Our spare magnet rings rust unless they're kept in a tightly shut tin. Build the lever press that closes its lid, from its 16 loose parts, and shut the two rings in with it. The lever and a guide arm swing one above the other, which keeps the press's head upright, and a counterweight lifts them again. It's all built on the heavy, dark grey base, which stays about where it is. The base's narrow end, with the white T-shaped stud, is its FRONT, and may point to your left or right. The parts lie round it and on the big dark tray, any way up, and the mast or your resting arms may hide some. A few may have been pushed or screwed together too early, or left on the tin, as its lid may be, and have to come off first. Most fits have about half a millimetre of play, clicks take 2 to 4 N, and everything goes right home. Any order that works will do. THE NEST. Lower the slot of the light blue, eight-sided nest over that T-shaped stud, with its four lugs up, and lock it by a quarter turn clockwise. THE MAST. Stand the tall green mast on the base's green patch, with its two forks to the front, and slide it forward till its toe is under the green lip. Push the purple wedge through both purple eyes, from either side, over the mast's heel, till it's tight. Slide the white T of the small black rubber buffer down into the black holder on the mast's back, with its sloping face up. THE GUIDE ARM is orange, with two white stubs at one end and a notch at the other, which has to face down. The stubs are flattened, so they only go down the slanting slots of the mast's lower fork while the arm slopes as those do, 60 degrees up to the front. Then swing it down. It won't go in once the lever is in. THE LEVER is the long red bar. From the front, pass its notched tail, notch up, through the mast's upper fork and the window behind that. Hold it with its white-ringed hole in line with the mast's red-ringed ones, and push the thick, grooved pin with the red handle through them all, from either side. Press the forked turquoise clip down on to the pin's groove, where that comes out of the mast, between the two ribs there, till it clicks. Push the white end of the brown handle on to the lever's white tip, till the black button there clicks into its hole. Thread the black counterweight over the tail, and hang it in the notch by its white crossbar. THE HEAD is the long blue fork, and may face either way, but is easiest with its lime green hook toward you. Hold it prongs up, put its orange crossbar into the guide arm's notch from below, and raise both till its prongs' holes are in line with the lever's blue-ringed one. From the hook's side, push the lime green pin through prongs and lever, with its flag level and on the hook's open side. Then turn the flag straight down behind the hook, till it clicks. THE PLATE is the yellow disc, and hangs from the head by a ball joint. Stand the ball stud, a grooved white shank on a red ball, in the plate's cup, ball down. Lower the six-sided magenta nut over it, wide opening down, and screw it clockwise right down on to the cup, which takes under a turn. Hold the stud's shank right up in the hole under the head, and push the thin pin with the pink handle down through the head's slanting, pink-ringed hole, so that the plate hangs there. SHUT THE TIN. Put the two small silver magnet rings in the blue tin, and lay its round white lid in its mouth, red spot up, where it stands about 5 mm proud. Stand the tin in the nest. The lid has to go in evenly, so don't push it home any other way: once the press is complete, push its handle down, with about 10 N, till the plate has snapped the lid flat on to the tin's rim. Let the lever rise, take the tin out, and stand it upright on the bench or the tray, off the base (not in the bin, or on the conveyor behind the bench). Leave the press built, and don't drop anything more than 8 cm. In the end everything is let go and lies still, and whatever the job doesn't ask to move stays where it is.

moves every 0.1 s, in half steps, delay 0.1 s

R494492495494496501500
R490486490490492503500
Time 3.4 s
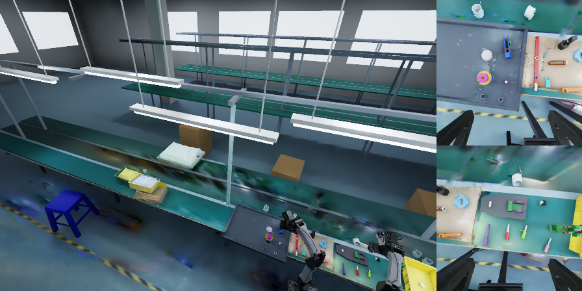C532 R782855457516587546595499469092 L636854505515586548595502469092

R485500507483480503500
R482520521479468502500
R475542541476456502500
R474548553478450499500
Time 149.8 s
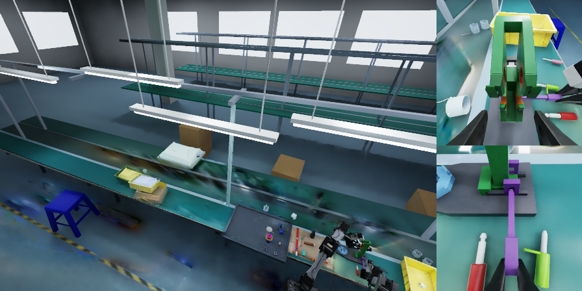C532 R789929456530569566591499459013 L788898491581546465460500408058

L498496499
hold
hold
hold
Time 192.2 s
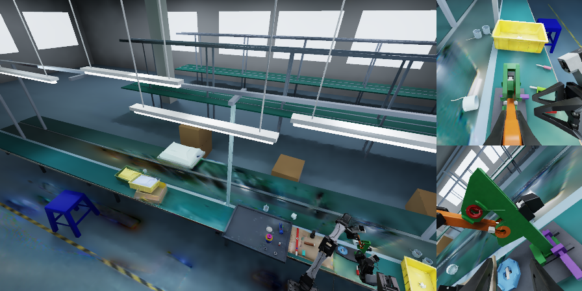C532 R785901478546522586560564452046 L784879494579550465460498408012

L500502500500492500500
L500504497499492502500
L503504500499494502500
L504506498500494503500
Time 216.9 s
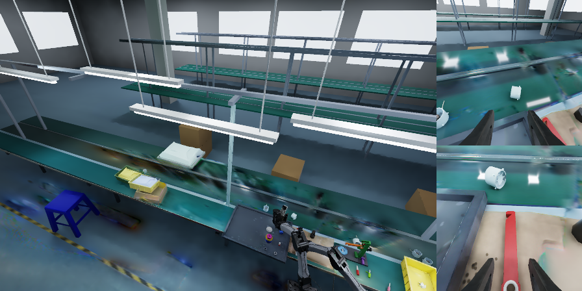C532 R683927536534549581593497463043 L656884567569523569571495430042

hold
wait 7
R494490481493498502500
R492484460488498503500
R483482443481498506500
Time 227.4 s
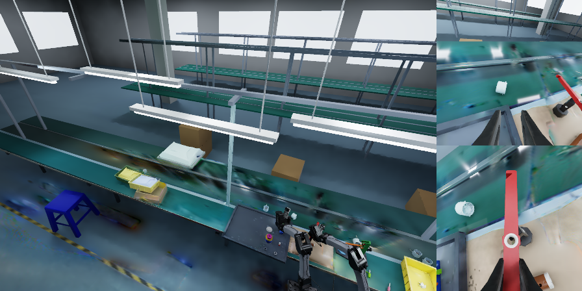C532 R711907527527567569571535439018 L662883557572527564569484429026

R557452490529522534490 L583538427461516479500
R564456490529524534490 L588538421458518479500
R560462490529524534490 L587538420458518479500
R552466486529522531490 L581540418455516480500
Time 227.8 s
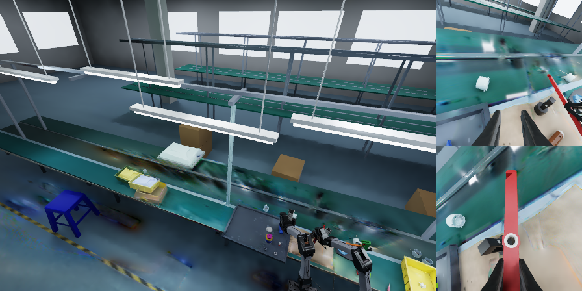C532 R723911523528567569561543433018 L673886550577530557564472429026

R539464491527518527490 L579542414455516480500
R531460495525516526490 L578542411454516481500
R522456501525512523490 L573540412456516482500
R516454502525510521490 L569540409455514484500
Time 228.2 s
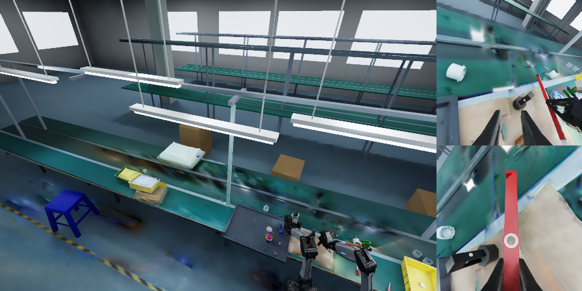C532 R732916518529568567550549429018 L684890540581534547558457431026

R513452502524510518490 L567540405453514486500
R510452503523508517490 L564540406453514486500
R508450506521508515490 L563542405455514487500
R508448506521508515490 L560546402454512488500
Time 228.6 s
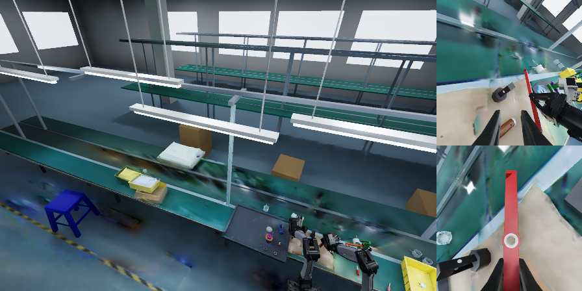C532 R735919515529568567545552427018 L693893530585537537553445435026

R505448506520508513490 L555546402454512488500
R501446508520506513490 L554544403457512491500
R496444512520504510490 L551544408460510490500
R494442515520502510490 L543540418464508491500
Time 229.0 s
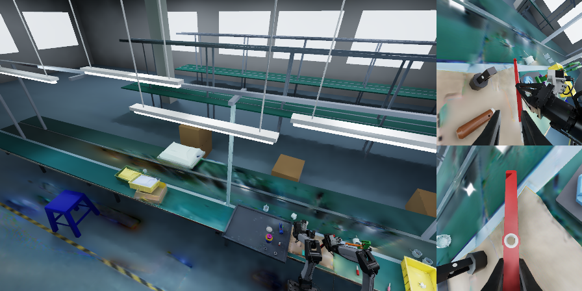C532 R737920513529569567542553427018 L701898518588540527548434443025

R494442515518502509490 L537538430470506493500
R494442515518502509490 L530530445479506495500
R495442514518502509490 L527526453484504495500
R495450514517502507490 L519520464488504496500
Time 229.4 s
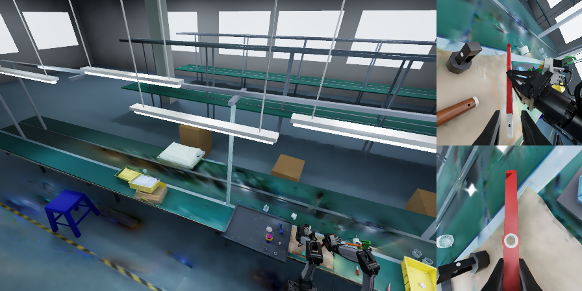C532 R737918514529567568541556428018 L707902509589541519545426450025

R497468510511502506490 L517520467490502497500
R499492504 L514520471491502498500
L515522469491502498500
L513522472491502498500
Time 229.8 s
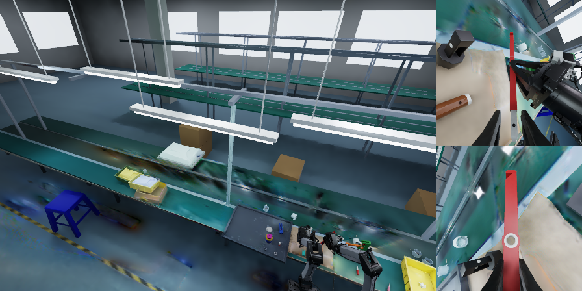C532 R736912515527564572539561431018 L709903506589541517544424452025

L510522473491502498500
L510522473491502498500
L511524471491502498500
L510520473491502498500
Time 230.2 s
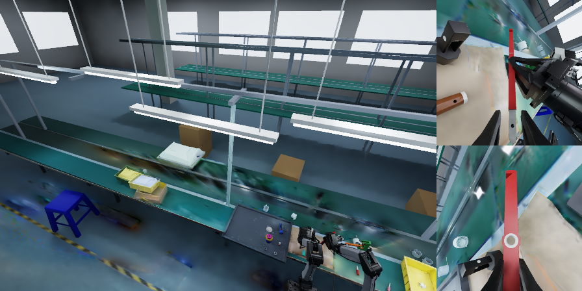C532 R736912515527564572538562431018 L710904505590541516544423453025

L507516478494502498500
L504514481
L504514481
L504516481
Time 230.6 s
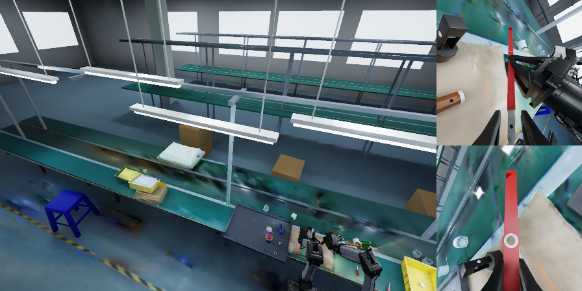C532 R737912515527564572538562431018 L711905504590541516544423454025

L504516481494502498500
L502512484
L502506491
L501500496
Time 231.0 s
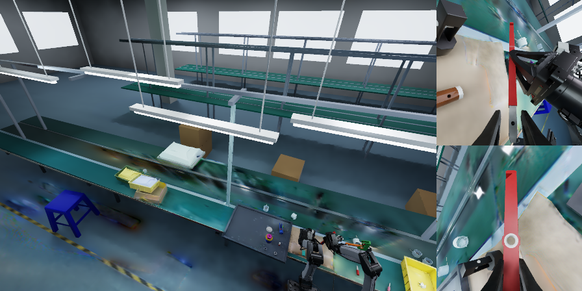C532 R737912515527564572538562431018 L711907502590541515544422455025

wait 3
L502500497
hold
hold
L504502501
L508504503503500500500
L512504504
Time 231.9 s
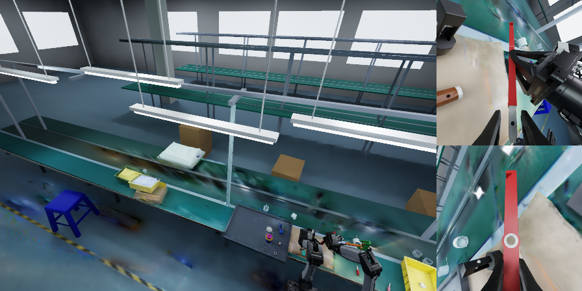C532 R737912515527564572538562431018 L711906502590541515543422455025

L512508504
L512510507
L511514508
L510518510
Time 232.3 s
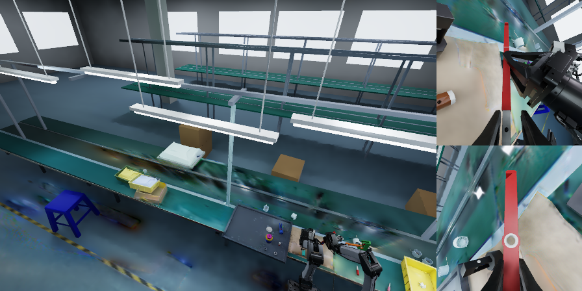C532 R737912516527564572538562431018 L714905502591539514541422453025

L509522512496496505500
R498504499 L510524510496498505500
R497504498 L513524510496498505500
L514522511
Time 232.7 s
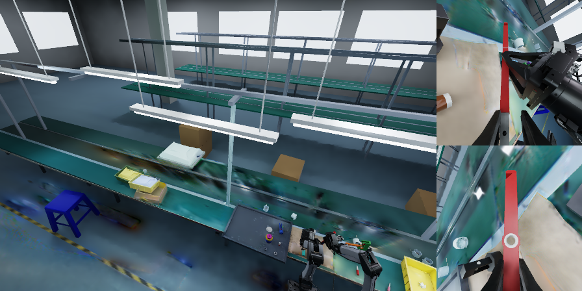C532 R737912516528564572538561431018 L715906502591539514541422453025

L516520512
R496498499 L516522512
R493498500 L518522513
R490498500 L519522511
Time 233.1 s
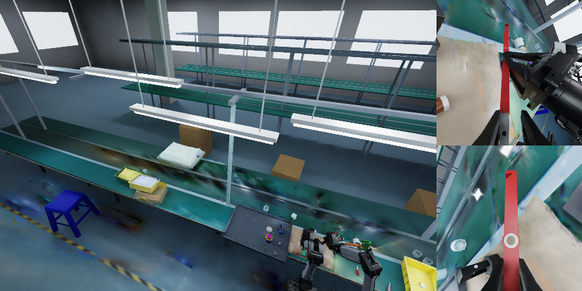C532 R739913515530564571538561430018 L716906502591539514541422453025

R487496500 L520522513
R486496502 L520522513
R483496503500494503490 L523524512
R480496503502492504490 L520522510
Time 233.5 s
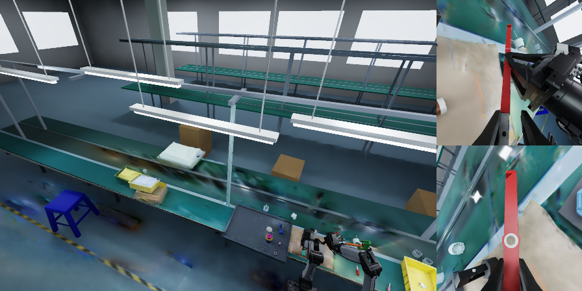C532 R740913515532564570537560429018 L718907502591539514541421454025

R478496503502492504490 L517522510
R475496504504492505490 L514522511498498506500
R475496504502492507490 L514522511
R475496504502492507490 L514522511
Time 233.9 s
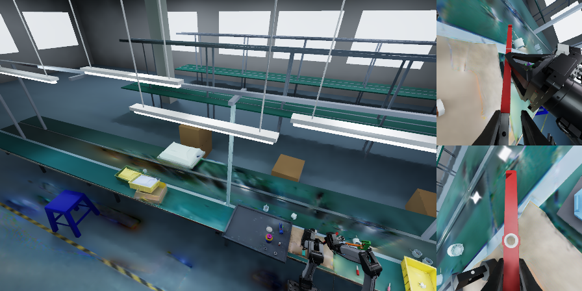C532 R741913515533564570537559429018 L718907502591539514541421454025

R475496504502492507490 L514522511
R475496504504492505490 L514522511
R475496504504492505490 L514522511
R475496504502492507490 L514522511
R475496504501492506490 L514522511
R475496504502492507490 L514522511
R475496504502492507490 L514520511
R475496504502492507490 L514522511
R475496504502492507490 L510514507500502503500
R475496504502492507490 L506508505500504500500
R475496504502492507490 L508512506498506499500
R475496504502492507490 L510514507498508499500
R476496505504492505490 L512516511498508499500
R478496503502492504490 L515518513500510500500
R479496505504492505490 L518518513502508501500
R476494505504492505490 L519518514502504504500
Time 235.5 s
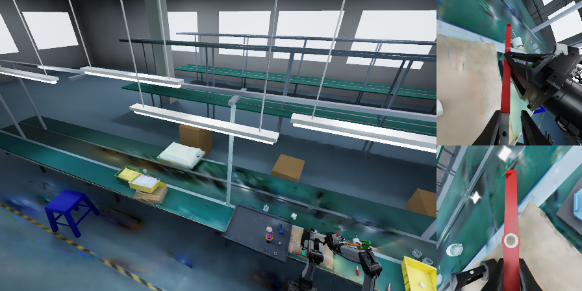C532 R741913515533564570538559428018 L718907502592537512538419455025

R476494505502492507490 L521518515
R475494504502492507490 L524520515
R475494504502492507490 L525522516
R475494504502492507490 L530522517
R474494505504492508490 L531522515
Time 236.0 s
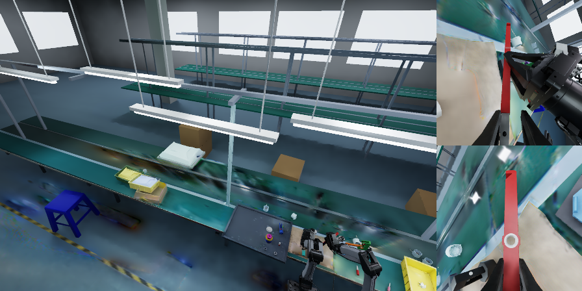C532 R741913515534564569538558428018 L719908502592537511538419455025

R474492505504492508490 L534522515502502504500
R471492506504490508490 L531522515
R468492506504490508490 L529520514
R465492507504490511490 L527520515502502507500
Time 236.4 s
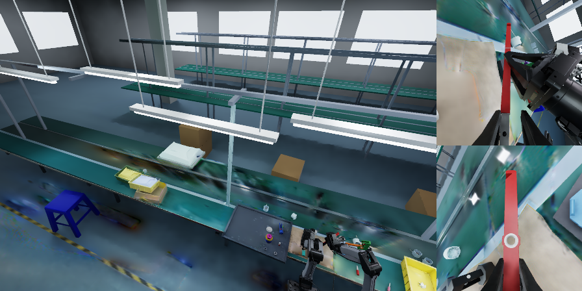C532 R743914515535564569538558427018 L720908502593536510537419455025

R465490507504490511490 L527518515502502507500
R464490505504490511490 L525520513502502507500
R464490505504488511490 L525520513502500507500
R464490505504488511490 L525520513502500507500
R464490505504488511490 L525520513502500507500
R464490505504488511490 L525520513502500507500
R464490505504488511490 L525518513502500507500
R464490505504488511490 L525518513502500507500
R464490505504488511490 L525520513502500507500
R464490505504488511490 L525520513502500507500
R464490505504488511490 L525520513502500507475
R464490505504488511490 L525520513502500507475
